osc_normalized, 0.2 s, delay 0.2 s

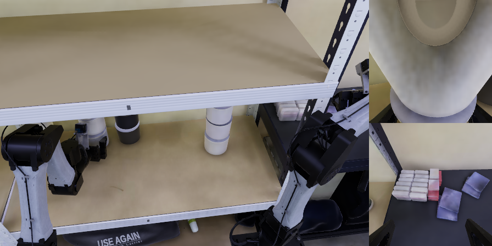R 276 -592 298, 84 0 -54, 0 -100 -1, 95. L 450 218 48, 95 -23 -20, -24 -97 -1, 87. Camera -346 -19 880, 71 -9 -70, -13 -99 0

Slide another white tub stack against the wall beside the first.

[0.000, 0.000, 0.000, 0.000, 0.000, 0.000, -1.00, 0.032, -0.012, -0.004, -0.005, 0.002, -0.106, -0.61]
